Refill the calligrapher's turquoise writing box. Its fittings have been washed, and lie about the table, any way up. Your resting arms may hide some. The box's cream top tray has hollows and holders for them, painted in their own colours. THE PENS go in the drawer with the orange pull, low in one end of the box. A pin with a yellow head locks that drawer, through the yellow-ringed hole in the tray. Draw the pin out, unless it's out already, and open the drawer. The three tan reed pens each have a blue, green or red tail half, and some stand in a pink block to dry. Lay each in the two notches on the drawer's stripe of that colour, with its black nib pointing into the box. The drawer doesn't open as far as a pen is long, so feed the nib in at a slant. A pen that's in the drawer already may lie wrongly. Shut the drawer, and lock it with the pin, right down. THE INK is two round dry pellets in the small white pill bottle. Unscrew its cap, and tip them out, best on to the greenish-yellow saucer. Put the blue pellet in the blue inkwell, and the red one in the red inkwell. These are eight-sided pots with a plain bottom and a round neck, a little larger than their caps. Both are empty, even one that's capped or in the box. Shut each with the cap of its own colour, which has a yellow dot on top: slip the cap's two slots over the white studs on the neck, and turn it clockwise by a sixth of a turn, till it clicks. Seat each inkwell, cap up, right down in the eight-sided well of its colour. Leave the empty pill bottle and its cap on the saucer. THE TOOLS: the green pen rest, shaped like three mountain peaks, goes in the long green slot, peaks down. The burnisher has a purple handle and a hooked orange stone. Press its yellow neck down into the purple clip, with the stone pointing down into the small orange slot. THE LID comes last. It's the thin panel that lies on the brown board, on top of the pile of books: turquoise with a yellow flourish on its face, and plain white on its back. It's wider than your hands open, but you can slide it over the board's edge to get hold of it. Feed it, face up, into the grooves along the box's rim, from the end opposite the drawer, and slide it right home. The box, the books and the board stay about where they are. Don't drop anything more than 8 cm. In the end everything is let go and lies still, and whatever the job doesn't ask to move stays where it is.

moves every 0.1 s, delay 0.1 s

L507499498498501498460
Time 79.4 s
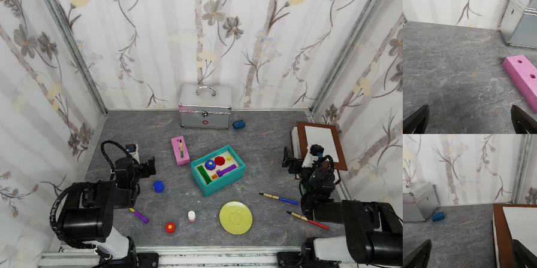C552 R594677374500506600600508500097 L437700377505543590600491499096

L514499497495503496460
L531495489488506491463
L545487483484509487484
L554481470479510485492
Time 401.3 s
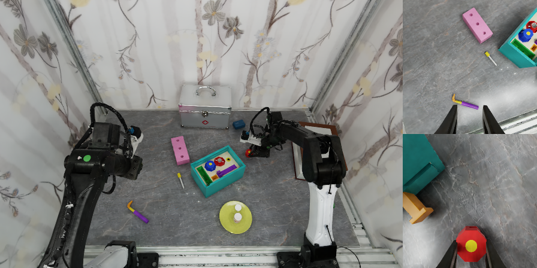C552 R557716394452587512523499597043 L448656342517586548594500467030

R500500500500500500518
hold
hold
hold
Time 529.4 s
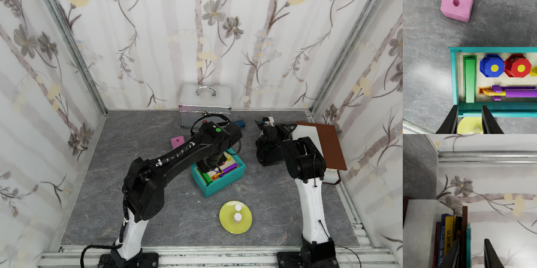C552 R607694414587499549498400500031 L505684356488597520587500550029

R500502500
hold
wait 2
R500501500500500500468
R500501500500500500468
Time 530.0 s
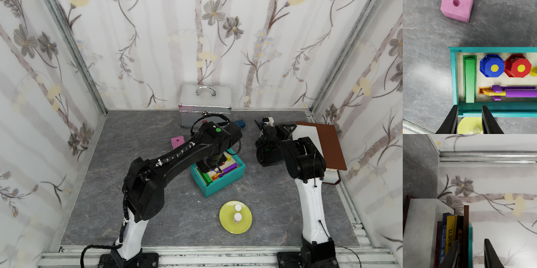C552 R607694414587499549499400501014 L505684356488597520587500550029

R500500500500500500487
R500500500500500500494
R500500500500500500494
R500500500500500500494
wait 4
R497499502500497500494
R495498504500493500494
R493498505500490500494
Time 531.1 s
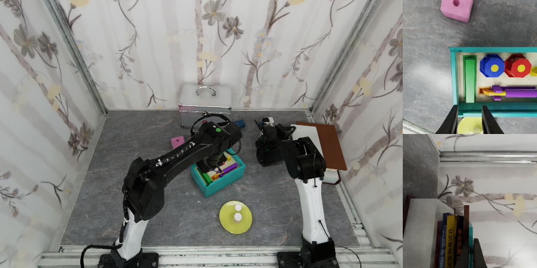C552 R607694413586499550499400501006 L505684356488597520587500550029

R492499507500488500494
R491499509500487500494
R490499510500486500494
R490499511500486500494
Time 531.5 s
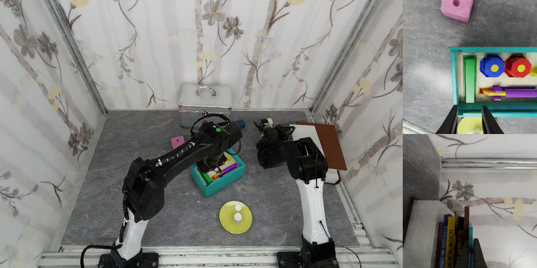C552 R605694414582500557499400501006 L505684356488597520587500550029

R490499511500486500494
R490499511500486500494
R491499510500486499494
R492499509501487499494
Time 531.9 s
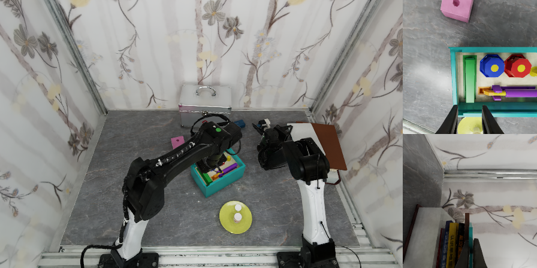C552 R602694416575500566499400501006 L505684356488597520587500550029

R492501508501488499494
R494500507500491500494
R496500506500493500494
R497500505500495500494
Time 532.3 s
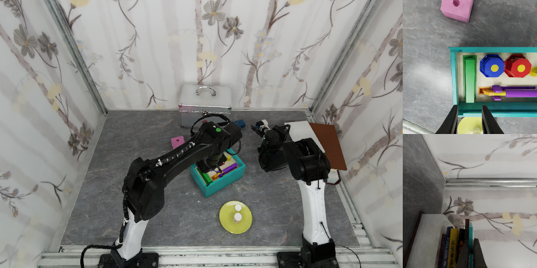C552 R601694417570500571499400500006 L505684356488597520587500550029

R498500504500496499494
R499500503500497499494
R499500503500497499494
hold
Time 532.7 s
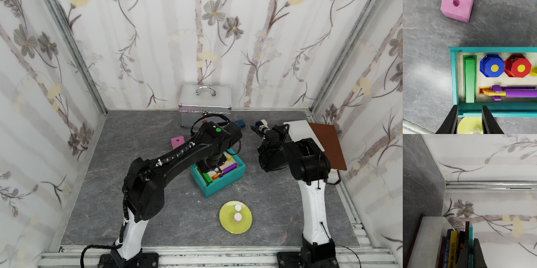C552 R600694418569500573499400500006 L505684356488597520587500550029

hold
hold
R502500499
R502501499
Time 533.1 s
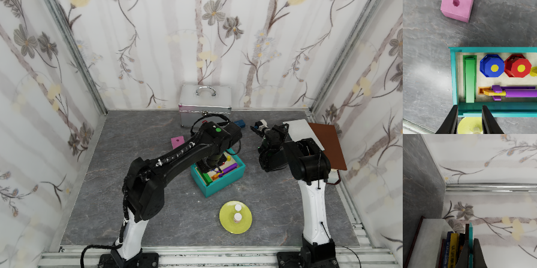C552 R600694418567500574499400500006 L505684356488597520587500550029

R502500499
R502500499
hold
hold
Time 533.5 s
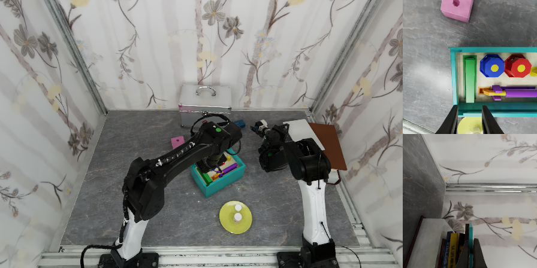C552 R600694418567499574498400501006 L505684356488597520587500550029

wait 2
R500500499500501501538
R500501500500500501538
R500501500500500501527
hold
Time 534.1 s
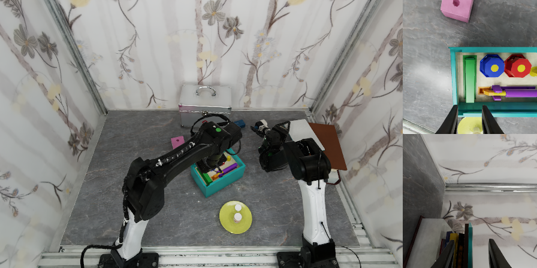C552 R600694418567499574498400500042 L505684356488597520587500550029

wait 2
R501501492500504500500
R502501484500507500500
R502500479500510500500
R502498477500511500500
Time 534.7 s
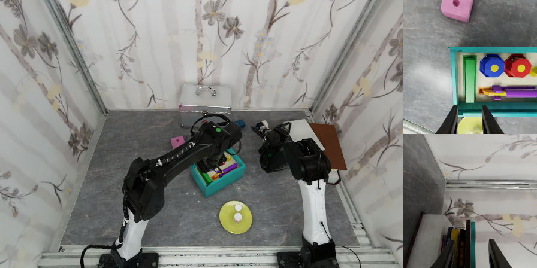C552 R602696414573500569499400502042 L505684356488597520587500550029

R499493478501510500500
R498491478502510500500
R501490478503510500500
R503490478503510500500
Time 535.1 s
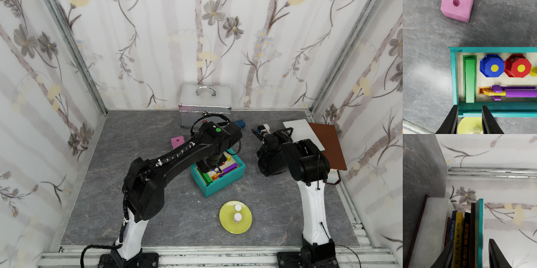C552 R603696408579500562499400502042 L505684356488597520587500550029

R502491483502507500500
R501491485502507500500
R500490487502506500500
R499491488501505500500
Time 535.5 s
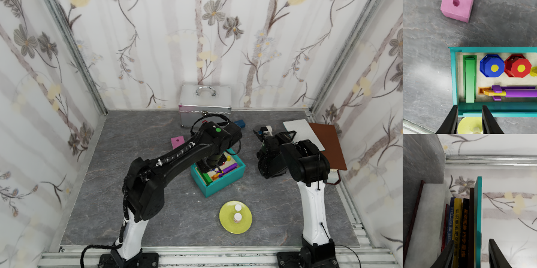C552 R604696404583500556499400501042 L505684356488597520587500550029

R499493489501504500500
R499493490501504500500
R499494491501504499500
R499494490500503499500
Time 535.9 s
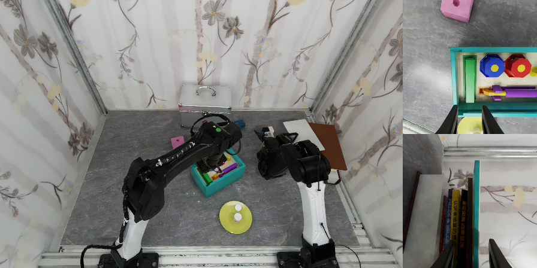C552 R605695400585499552499400500042 L505684356488597520587500550029

R498494491500503499500
R497495494
R496494497
R496494499
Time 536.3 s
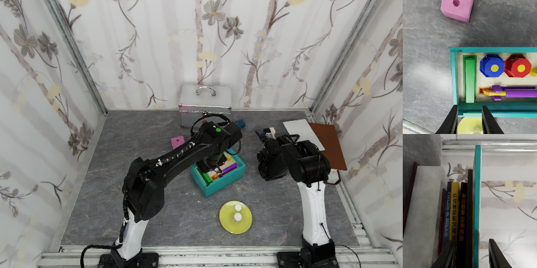C552 R606695399587499550498400501042 L505684356488597520587500550029

R495494500
R495495500
R496495500
R498496500
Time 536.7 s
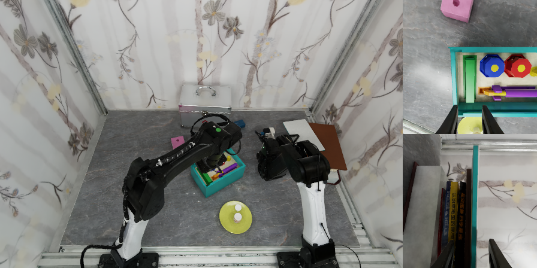C552 R605695399587499550498400501042 L505684356488597520587500550029

R500498500
hold
hold
hold
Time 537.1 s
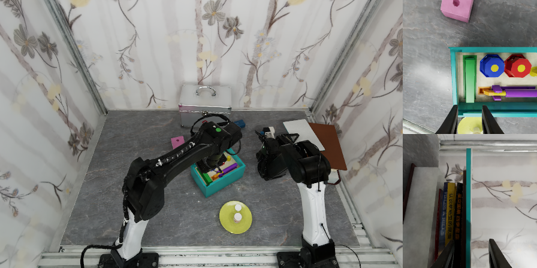C552 R605694399587498550498400500042 L505684356488597520587500550029

R500502500500500500460
R500503500500500500460
R500503500500500500478
R500502500500500500494
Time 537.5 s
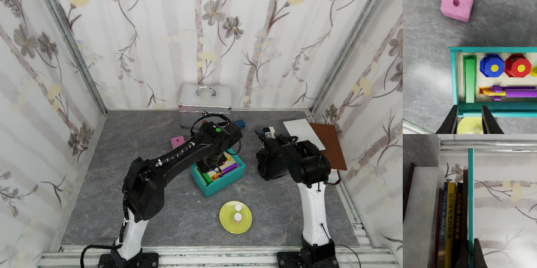C552 R605694399587498550498400500006 L505684356488597520587500550029

R500502500500500500494
R500502500500500500494
R500502500
R500502500
R500502500
hold
R500502500
R500502500
R500502500
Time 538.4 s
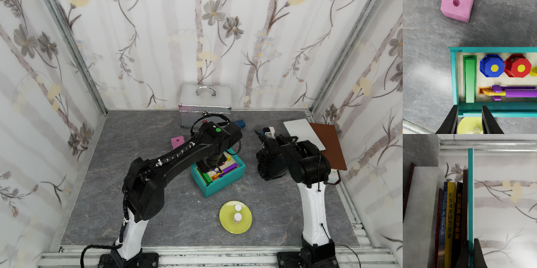C552 R605694398587498550498400500006 L505684356488597520587500550029

R500502501
R500502501
R500499501 L494496502500502500500
R500496501 L488492503499504499500
R499487501500499501494 L471481505499510497500
R498478501 L454469507500515494500
R489463503505497504494 L437455505503523491500
R480449505511495507494 L431448503506529489500
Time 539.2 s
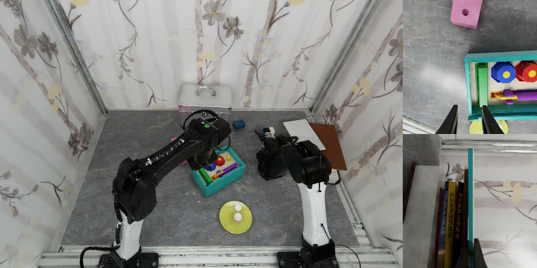C552 R605692399587499550498400502006 L491678358492598519591499542029

R460441507522491514494 L430451493509536491500
R444441508529487520494 L433457487512540493500
R431443507535484527494 L439466478516543498500
R425445503538483532494 L444470474520545501500
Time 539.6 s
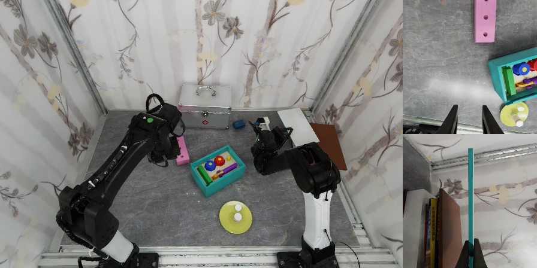C552 R588676400580499561515403479006 L464664353506596528598489516029

R424453497539482538494 L456475473522543504500
R424462492539482541494 L465479476523540506500
R424473487538483545494 L482486485520533506500
R423480484536483548494 L492491493516527506500
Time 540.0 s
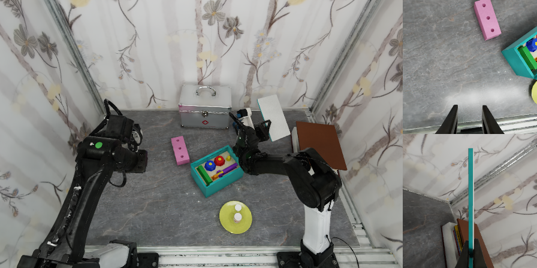C552 R558666398562501578559433455006 L446658341512589544598496481029

R423483478534483551494 L502493502511519503500
R424482474533483554494 L505494507508513501500
R427481469531484556494 L506494509507508499500
R428480465528484558494 L505495509506505499500
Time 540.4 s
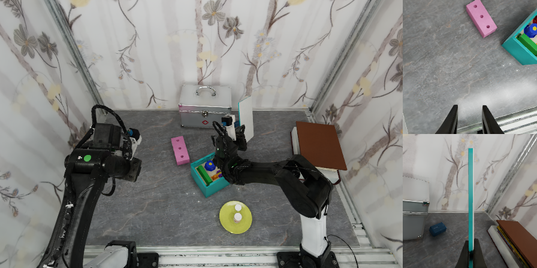C552 R534666390545503589587476457006 L446657340514588545595500470029

R431481460525485560494 L505495508505504498500
R432482457521485561494 L505494508505503498500
R435484452517485561494 L504495507505502498500
R438485450514485561494 L502496505503501498500
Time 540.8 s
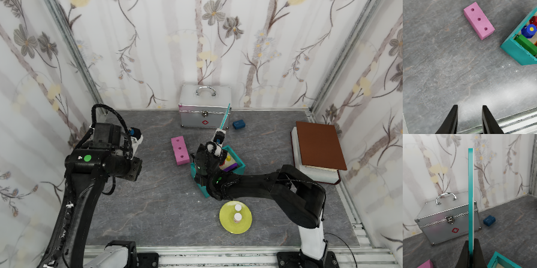C552 R509663375524503597591535477006 L447657341516587547595500467029

R442493447510486560494 L501498503
R445500446507486559494
R450518447503487556494
R453536449501488552494
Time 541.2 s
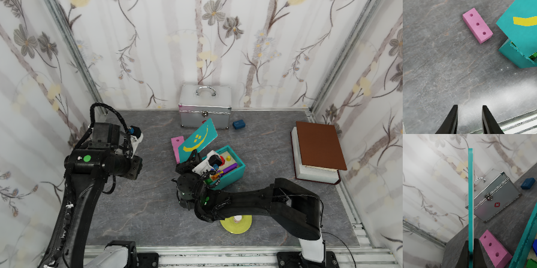C552 R489664354500504600554584497006 L448656342517586549594500467029

R459550450498489549494
R465556449497490547494
R476550454496491542494
R483542460495493538494
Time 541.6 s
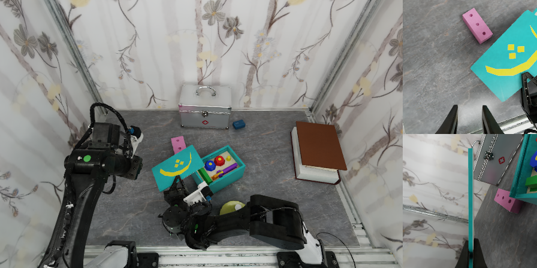C552 R477683336485505599517599498006 L448656342517586549594500467029

R492527473496496530494
R496516483497498523494
R500507493498500515494
R502503498499501508494
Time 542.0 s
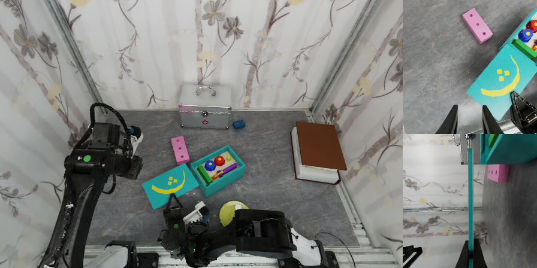C552 R475688330480504598495600495006 L448656342517586549594500467029

R503502500499501503494
R503503500
R503503500
R503503500
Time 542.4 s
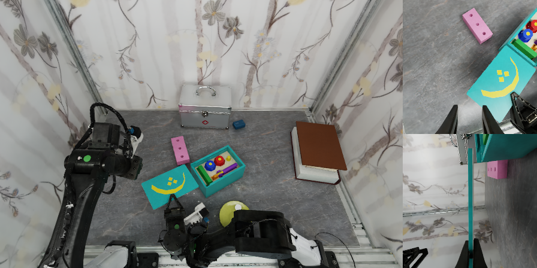C552 R475688330480503598490599494006 L448656342517586549594500467029

R502503500500501497494
R502502500
hold
hold
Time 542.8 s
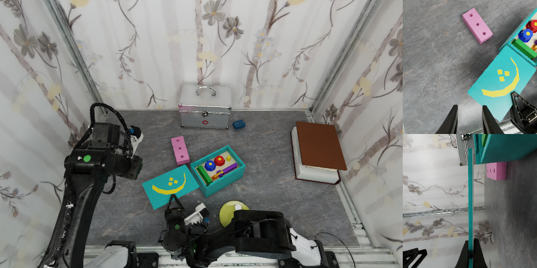C552 R475689330480504598492599494006 L448656342517586549594500467029

hold
hold
hold
hold
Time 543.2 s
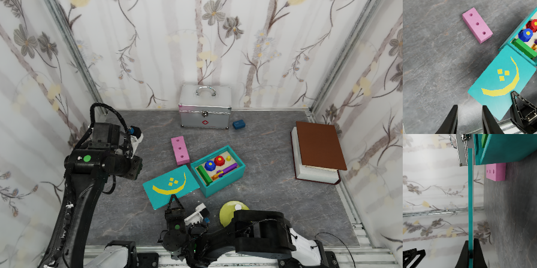C552 R475689330481504598493600494006 L448656342517586548594499467029

R503501501501500501494
R505503501501500502494
R507504501501500504494
R506503502501500504494
R505504502502500505494
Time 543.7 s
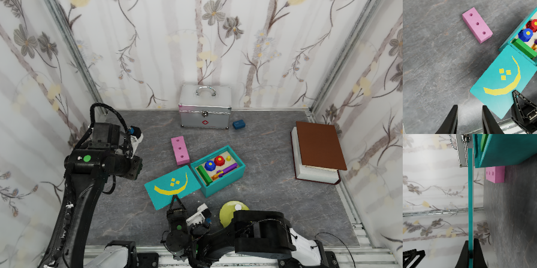C552 R478690330481503598492600495006 L448656342517586548594499467029

R506505502502500504494
R506505502502500504494
R505502502501500504494
R501499502501500504494
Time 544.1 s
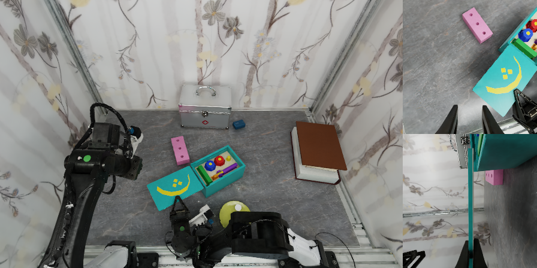C552 R479692330481502598491600497006 L448656342517586548594499467029

R500499502501500503494
R499500502
R499501502
R499501502
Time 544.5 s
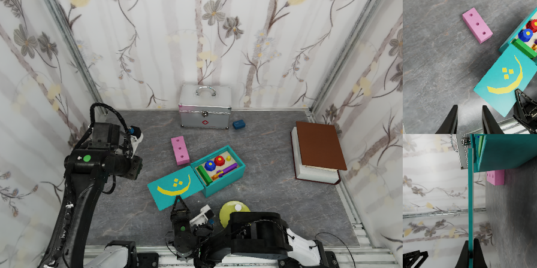C552 R480692330481501598490599497006 L448656342517586548594499467029

hold
R499499501
hold
hold
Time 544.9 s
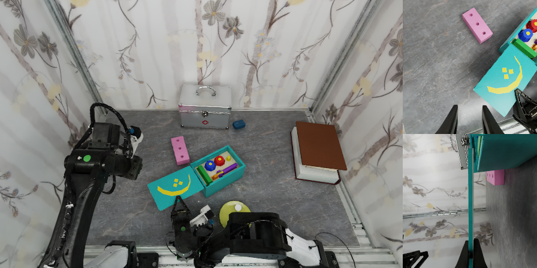C552 R480692330481500598489599498006 L448656342517586548594499467029

hold
R499500501498499500494
R499499503497499499494
R499499503
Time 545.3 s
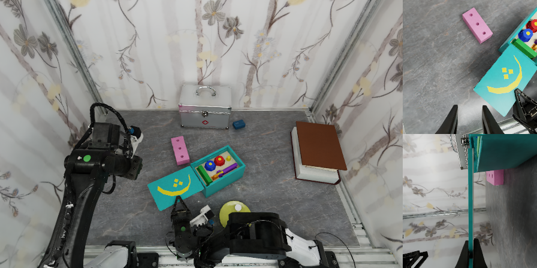C552 R480693330481501598490599497006 L448656342517586548594499467029

R499494503
R500490502
R500487501500500504494
R500486501500500504494
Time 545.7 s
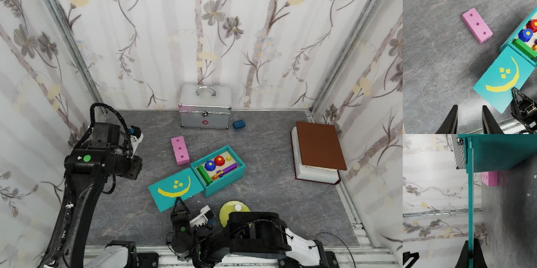C552 R479695331480503598493600495006 L448656342517586548594500467029

R500485502500500504494
R500486501500500504494
R500490501
R501497501
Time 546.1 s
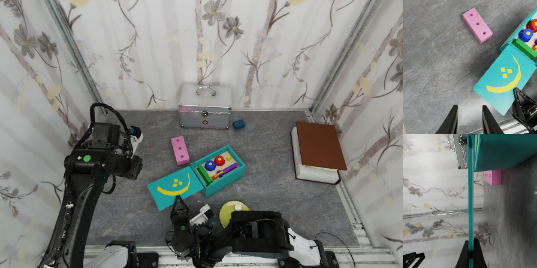C552 R479691331480502598489599495006 L448656342517586548594500467029

R501502500
R500503500
R500503500
R500503500
R500503500
R500503500
R500503500
R501503500
R501502500
R504502502
R507501504
R508500505500500501494
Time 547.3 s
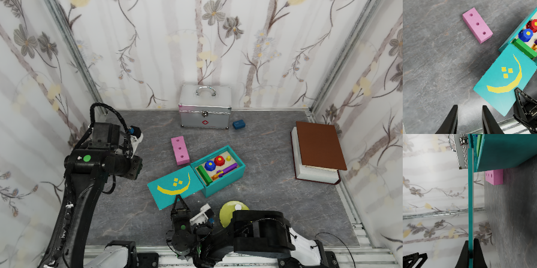C552 R480692331480503598490599495006 L448656342517586548594500467029

R507497504
R505494503501500503494
R505492503501500504494
R506492503501500503494
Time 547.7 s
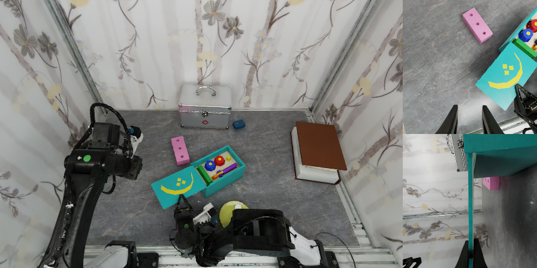C552 R482694333480503598492600495006 L448656342517586548594500467029

R505492503
R502491501501500503494
R501490501501500503494
R500490500501500503494
